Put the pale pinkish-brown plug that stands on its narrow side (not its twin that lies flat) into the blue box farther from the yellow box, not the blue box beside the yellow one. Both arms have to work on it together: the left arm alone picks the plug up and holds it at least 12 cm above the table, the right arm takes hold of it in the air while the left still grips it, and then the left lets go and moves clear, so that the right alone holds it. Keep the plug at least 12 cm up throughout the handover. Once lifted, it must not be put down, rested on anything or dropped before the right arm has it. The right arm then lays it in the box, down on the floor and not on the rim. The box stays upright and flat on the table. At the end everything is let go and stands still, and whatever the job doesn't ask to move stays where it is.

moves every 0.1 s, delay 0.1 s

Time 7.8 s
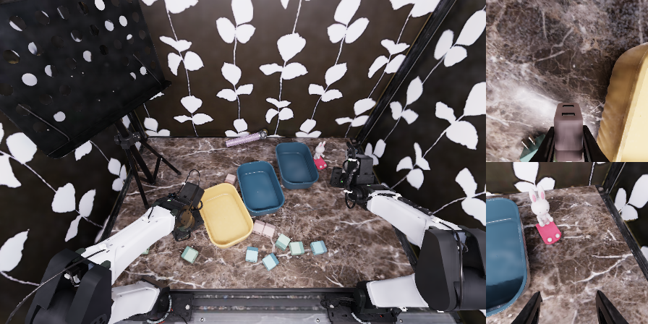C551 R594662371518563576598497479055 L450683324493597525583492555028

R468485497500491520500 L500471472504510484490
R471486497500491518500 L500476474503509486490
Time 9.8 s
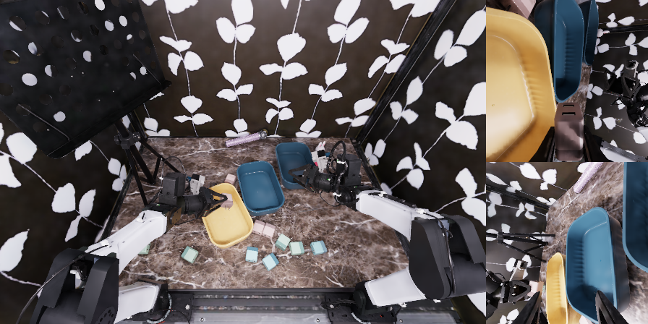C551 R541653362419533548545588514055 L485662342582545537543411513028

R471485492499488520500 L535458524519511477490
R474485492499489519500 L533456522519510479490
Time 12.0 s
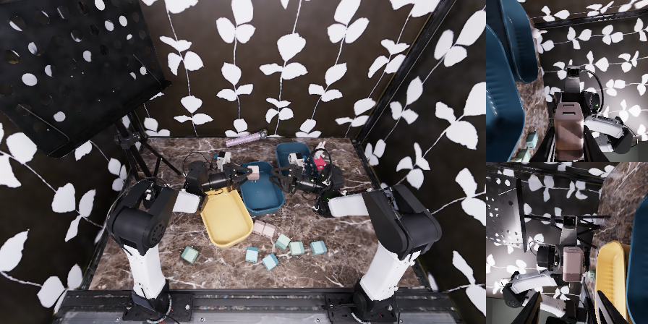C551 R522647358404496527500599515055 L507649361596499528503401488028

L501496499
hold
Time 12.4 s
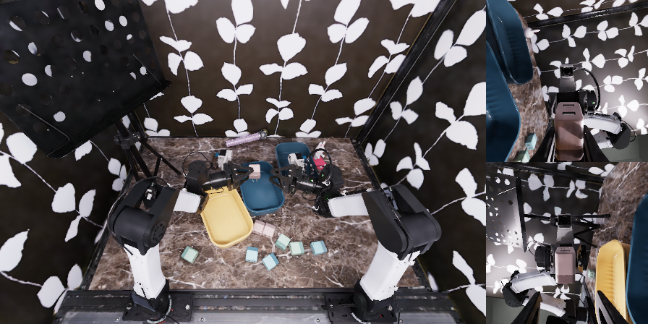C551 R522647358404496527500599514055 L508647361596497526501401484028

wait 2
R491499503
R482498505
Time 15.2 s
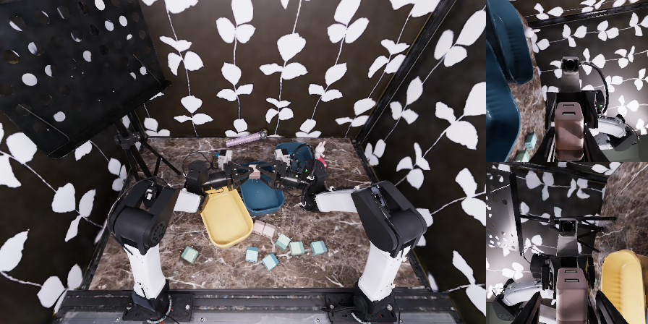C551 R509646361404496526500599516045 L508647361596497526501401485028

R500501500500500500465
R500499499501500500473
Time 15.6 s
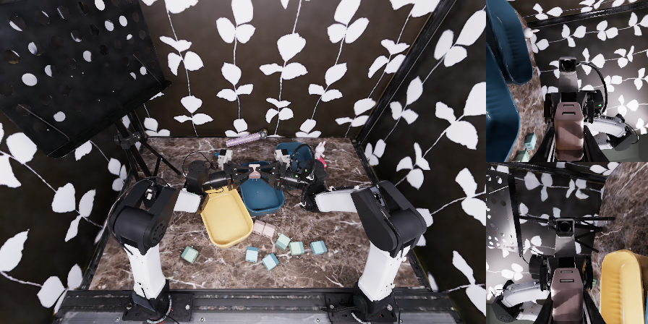C551 R509646361404497527501599515028 L508647361596496526501401484028

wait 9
L500501500499500501527
L500501500499500501527
L500501500499500501524
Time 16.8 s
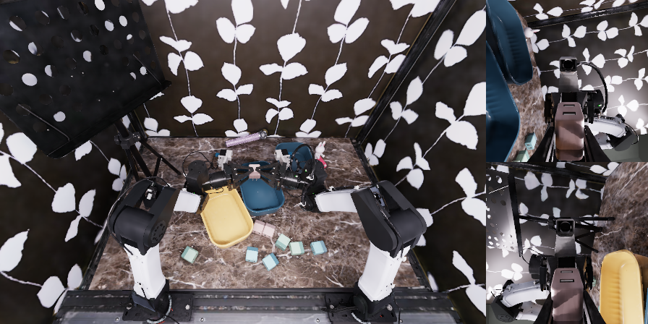C551 R509646361404497527501599516028 L508647361597497526501401485041

L500497500
L500494500504500499500
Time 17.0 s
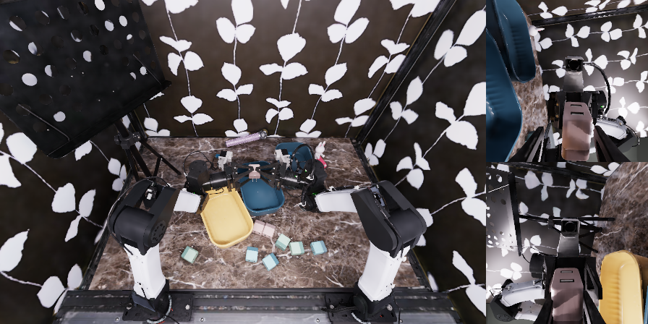C551 R509646361404497527501599516028 L508648361597499526502401488054

L500494499504500499500
L499494500503500499500
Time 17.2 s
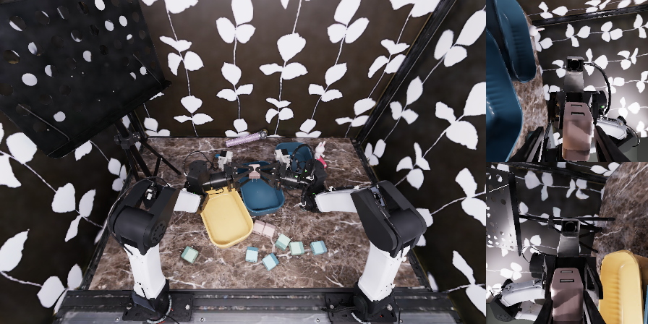C551 R509646361404497527501599516028 L508649361597499526502401488054

L493494498503500499500
L486495496503500499500
R508499507499500498490 L478496492
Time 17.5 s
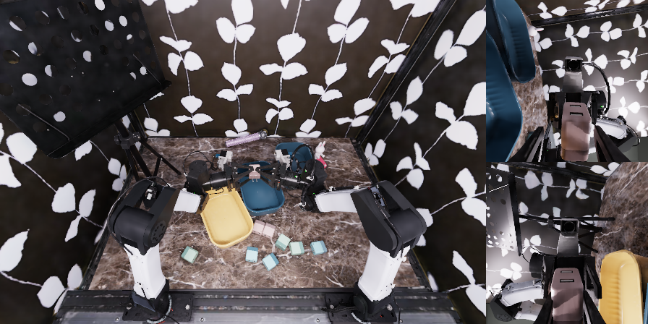C551 R509646361404497527501599516028 L508648361597498526502401487054

R516500514499500496490 L471497491
R525501523500500489490 L468494489
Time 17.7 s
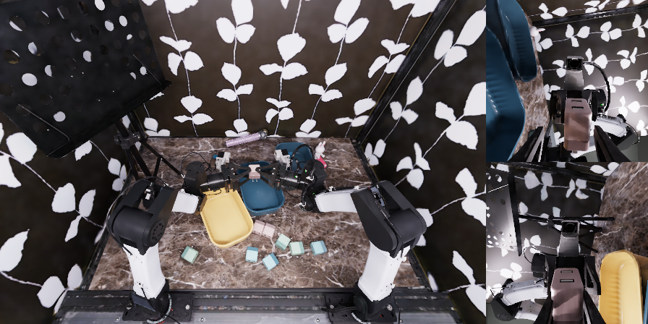C551 R510647361404498527502599515028 L504649360596499527502401487054

R531498530503499483490 L470492488503502499500
R532496530504498477490 L473493487502502499500
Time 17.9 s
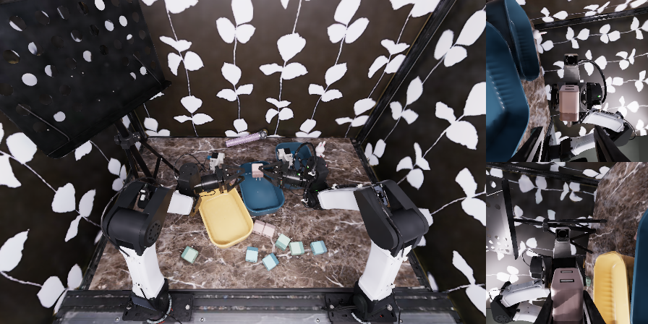C551 R514648366404503529507599514028 L499649360596499528503401486054

R531498524503497474490 L476494487501502499500
R529506517501496472490 L479495487
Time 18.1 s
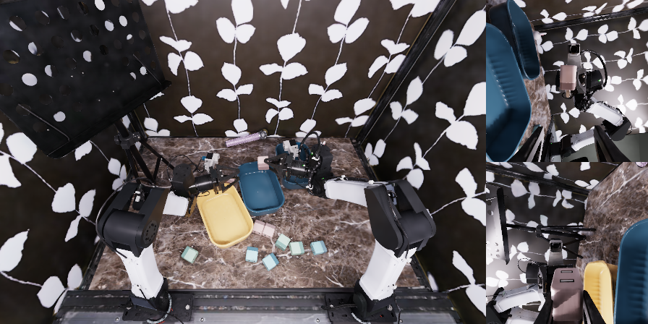C551 R519646373406511531518597518028 L495649359596498528502401485054

R529514512498496471490 L481494488
R529520510496496470490 L484494490
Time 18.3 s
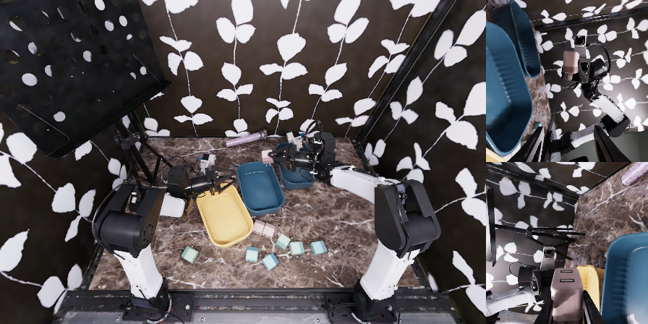C551 R523644378408522531530593522028 L492649357596498528502401485054

R530524511496497469490 L486495491
R531532512494498469490 L488496492
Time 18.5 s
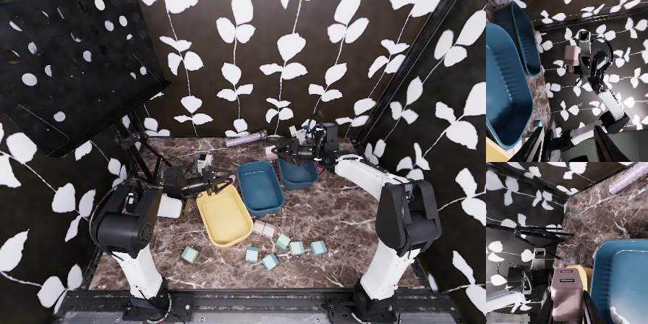C551 R527642381411533532541587525028 L489649357596498527502401485054

R532537510493499469490 L490496492
R533535509493499469490 L491496493
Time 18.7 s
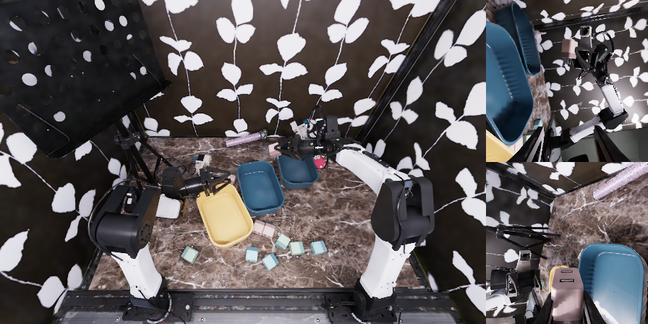C551 R530644385417545533554580526028 L488649356596498527502401485054

R533531510494499469490 L493496493
R533527511495499469490 L494496494
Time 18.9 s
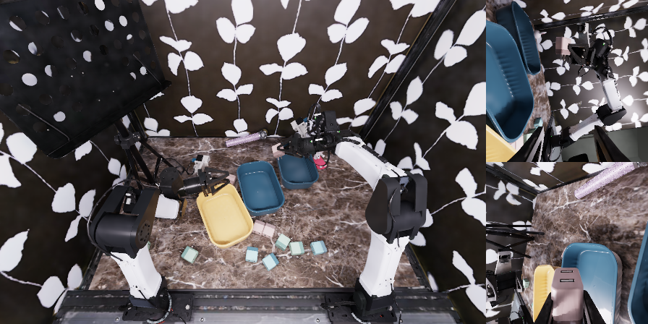C551 R534647388424557533565572525028 L487649356596497527502401485054

R534527510495499470490 L496496495
R535530509494500470490 L497496496
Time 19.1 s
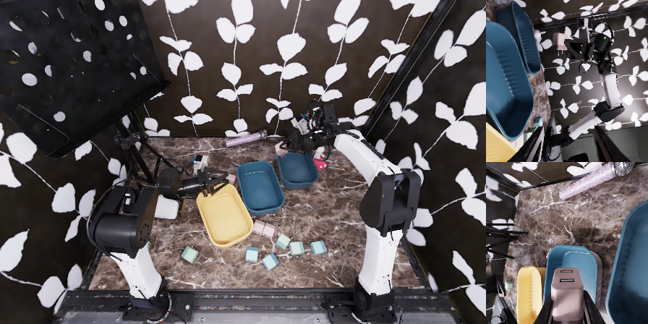C551 R538648392433566534575561526028 L486649355596497526502401485054

R535532509494500470490 L497496496
R535535510494500469490 L497496496
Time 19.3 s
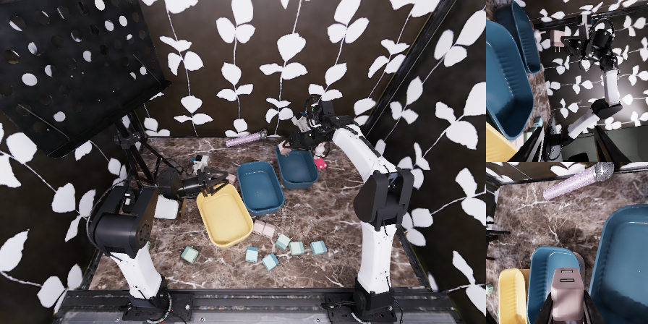C551 R542650395443575535582550526028 L486649355596497526501401485054

R535536510495500469490 L497497497
R533539507495500471490 L499498499
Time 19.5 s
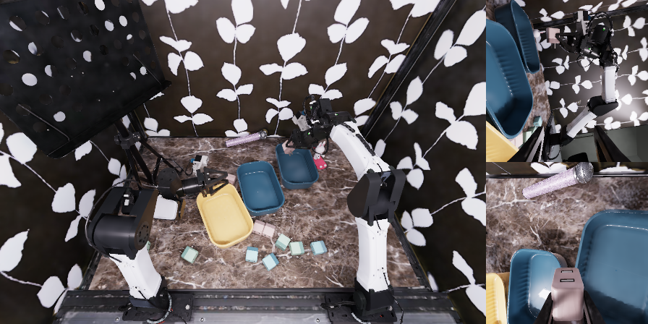C551 R547653399455581537589538526028 L486648355596497526501401485054

R529538504494500474490
R524534502494499478490
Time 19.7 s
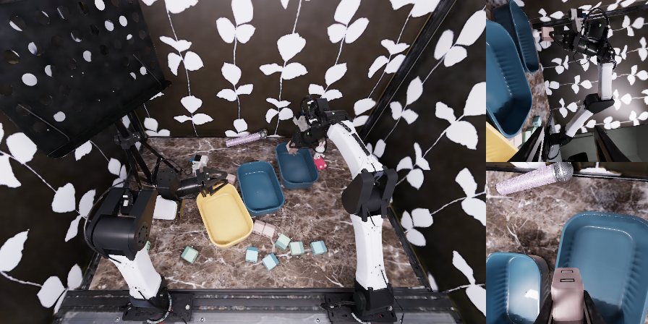C551 R552658402467587537594525524028 L486647354596497526501401485054

R516524499495499485490
R513522496495499488490
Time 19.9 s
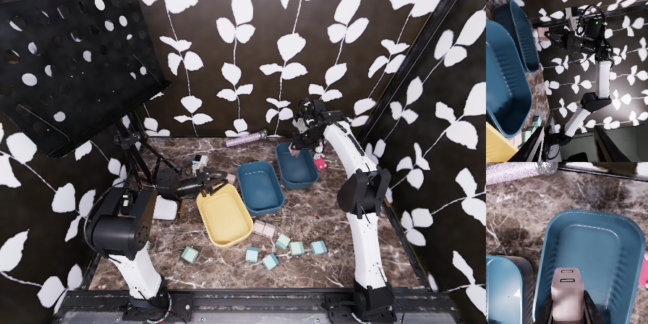C551 R554662404476590537596516524028 L486647354597497526501401485054

R511520496495499490490
R509521497495499491490
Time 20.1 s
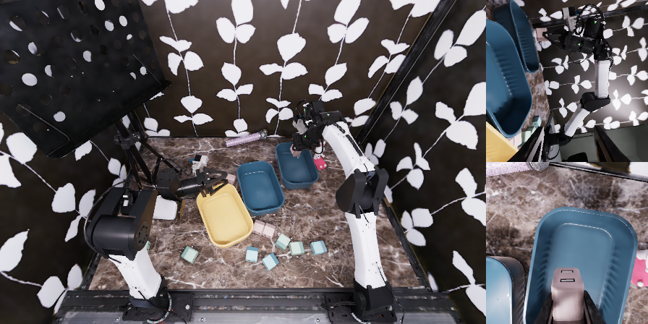C551 R556663404481591537596511524028 L486647354597497526501401485054

R507523498495499492490
R506522497495499493490
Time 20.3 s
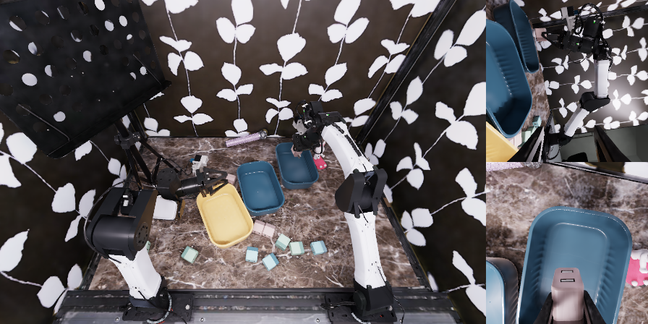C551 R557665405484592537597507524028 L486647354597497526501401485054

R506519498496499494490
R506518498496499495490
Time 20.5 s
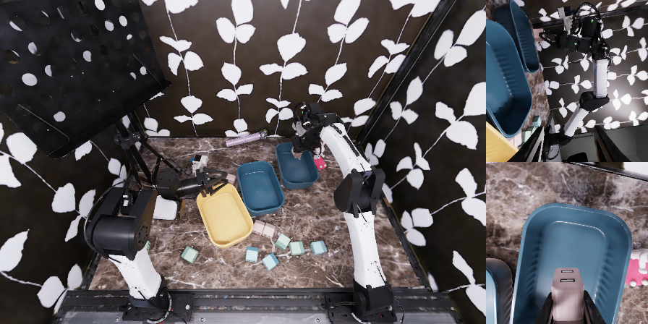C551 R558666405487592536597504524028 L486647354597497526501401485054

R506520499496499495490
R504520497495499496490
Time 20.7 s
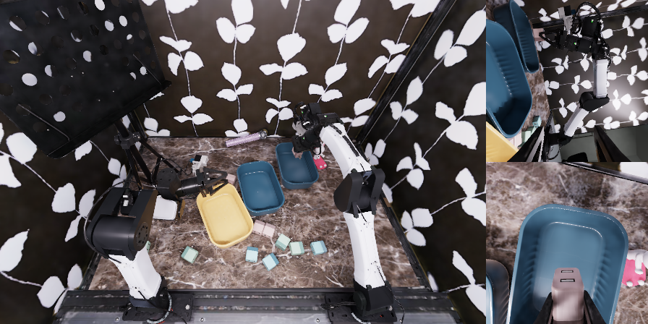C551 R559666405489592537597502524028 L486647354597497526501401485054

R503519496495499497490
R502517495495499498490
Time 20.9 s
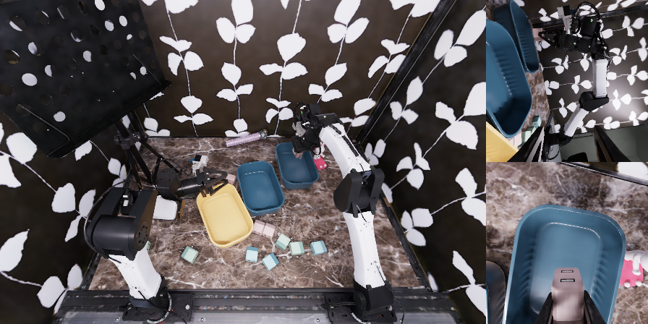C551 R559667406490592538597501524028 L486647354597497526501401485054

R501516495495499498490
R500515494495499499490
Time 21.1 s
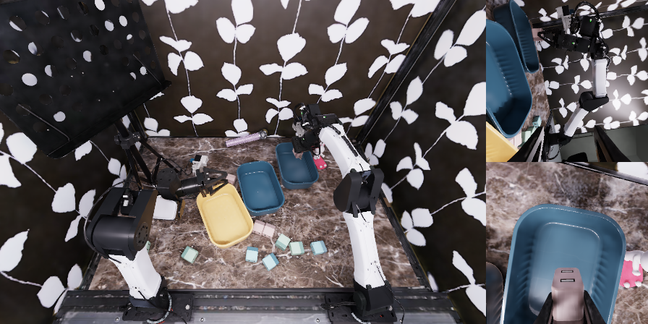C551 R559668406491592537597500524028 L486647354597497526501401485054

R500514494495499499490
R500513494495499499490
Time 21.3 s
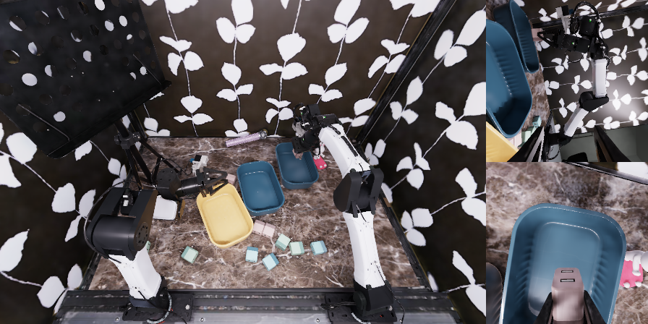C551 R559668406491592537597500524028 L486647354597497526501401485054

R500511495495500499490
R500507496496500500490
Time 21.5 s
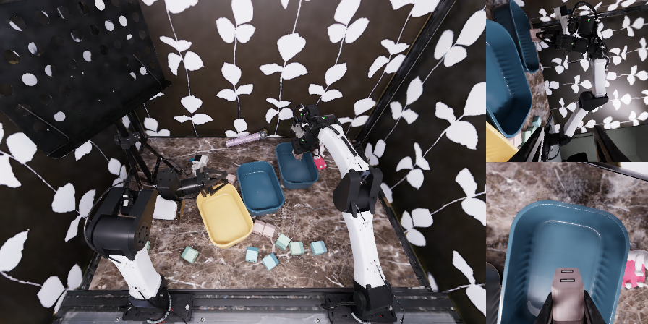C551 R559670405491593535597500525028 L486647354597497526501401485054

R500500498
R500493499
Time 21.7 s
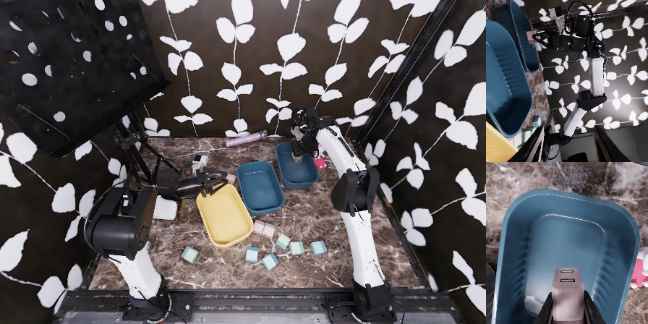C551 R560673404492594532597500525028 L486647354597497526501401485054

R500490501
R500490502
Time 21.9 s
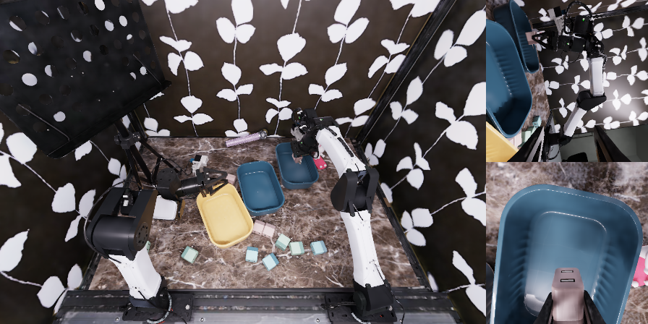C551 R560674404492595531597500525028 L486647354597497526501401485054

R500491502
R500491502
R500493501
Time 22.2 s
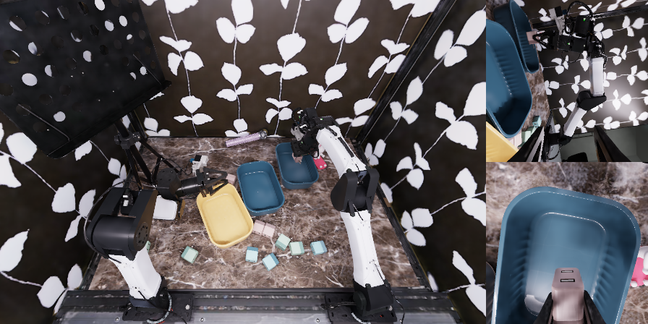C551 R560673404492595531597500525028 L486647354597497526501401485054

R500494501
R501494501
R500494501
R499503500500500500490
R498512499498500499490
R498523497496500499490
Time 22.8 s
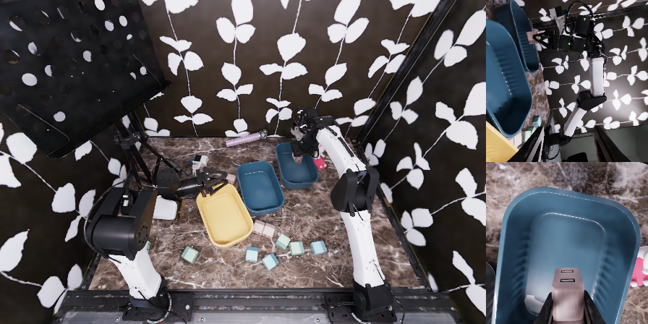C551 R560673404492594532597500525028 L486648354597497526501401485054

R498532496493500498490
R498534495493500498490
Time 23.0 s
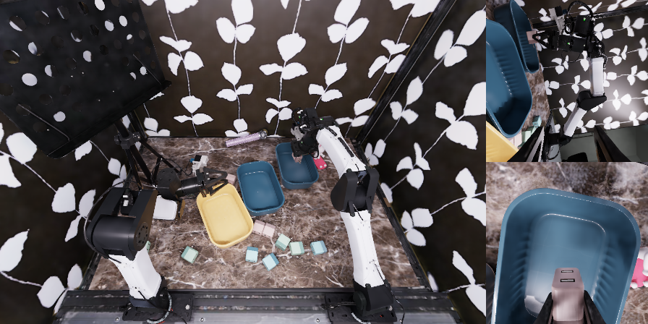C551 R559674404492595532597500525028 L486648354597497526501401485054

R498535495493500498490
R498541495492500498490
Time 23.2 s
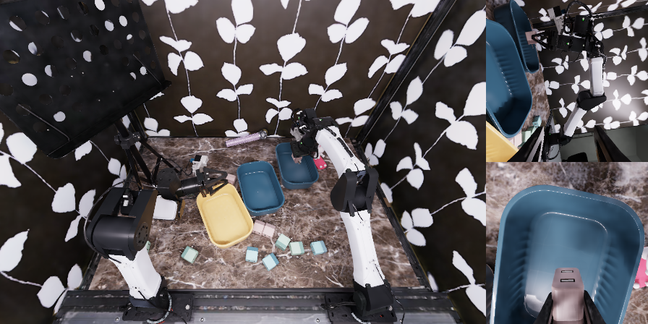C551 R559674404492595531597500525028 L486648354597497526501401485054

R498544494492500498490
R499544495492500498490
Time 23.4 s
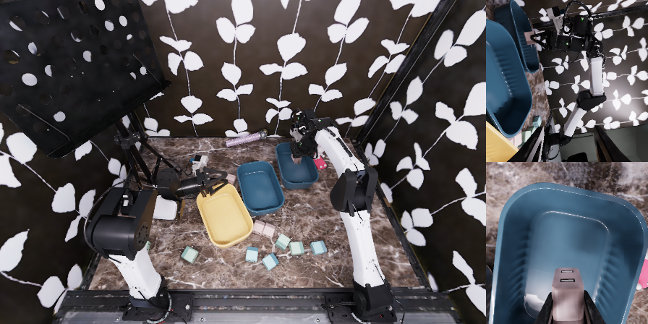C551 R559675404492595531597500525028 L486648354597497526501401485054

R499543494492500498490
R499538495493500498490
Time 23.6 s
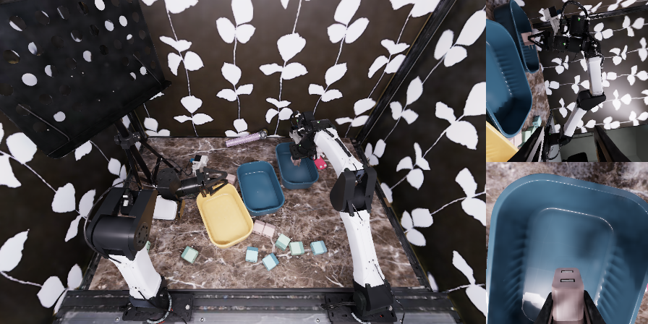C551 R559678404492595529597500525028 L486648354597497526501401485054

R499538495494500498490
R499539494494500498490
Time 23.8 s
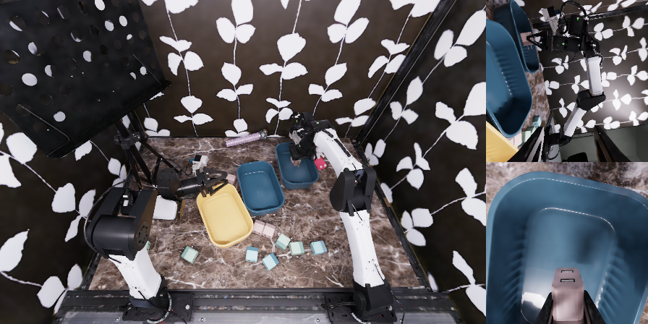C551 R559679404492595529597500525028 L486648354597497526501401485054

R499538494494500498490
R499529496495501499490
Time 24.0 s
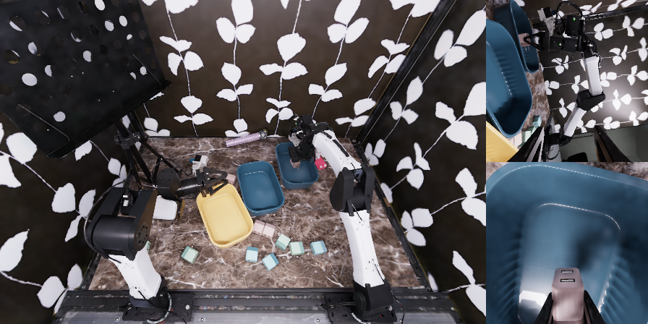C551 R559683403493596527597500526028 L486648354597497526501401485054

R499522498497501499490
R499522497496501499490
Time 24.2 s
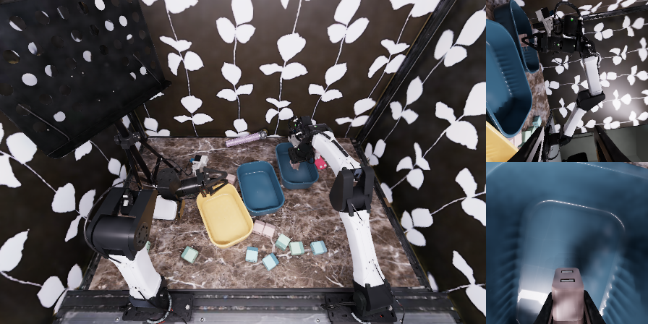C551 R559684403493596527597500526028 L486648354597497526501401485054

R499522496496501499490
R500522495495501499490
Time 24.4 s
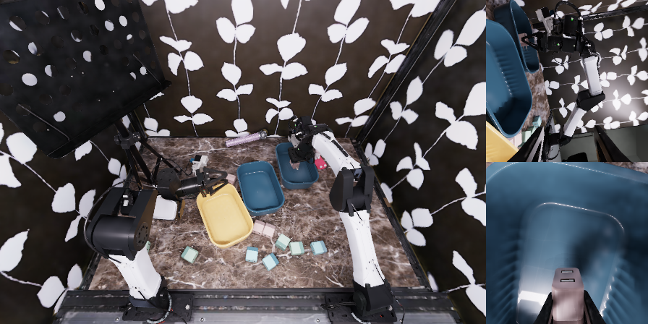C551 R559684404493596527597500526028 L486648354597497526501401485054

R500522495495501499490
R500521495495500499490
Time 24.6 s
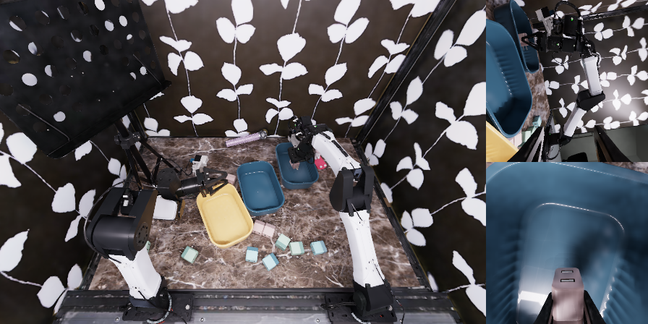C551 R559684404492596527597500525028 L486648354597497526501401485054

R500520495496500499490
R500515496497500499490
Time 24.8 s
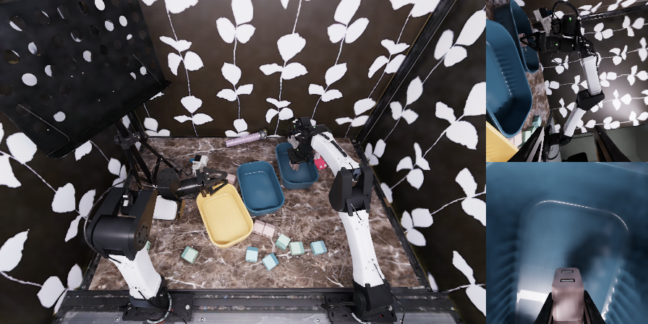C551 R558686403493596526597501525028 L486648354597497526501401485054

R500507498
hold
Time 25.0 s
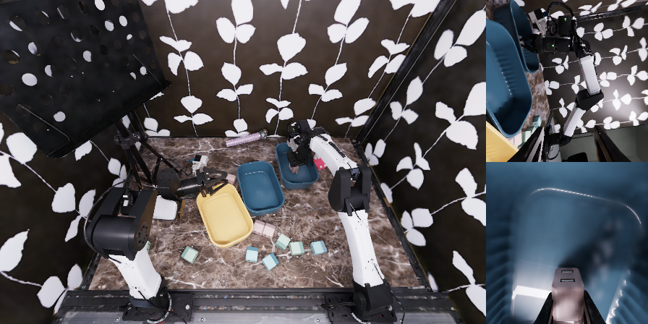C551 R558689402493597523597501525028 L486648354597497526501401485054

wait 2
R500500501500500500527
R500499501500500500527
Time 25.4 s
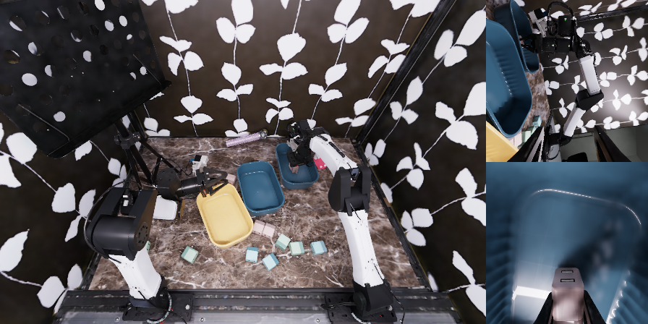C551 R558689402493597523597501525029 L486648354597497526501401485054

R500499501500500500524
R500497500
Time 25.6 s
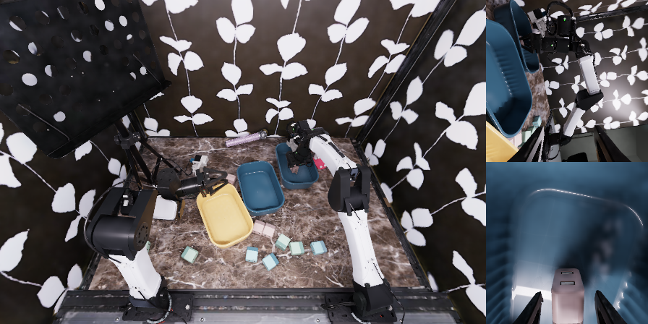C551 R558690402493597523597501525053 L486648354597497526501401485054

R500495500
R500495500
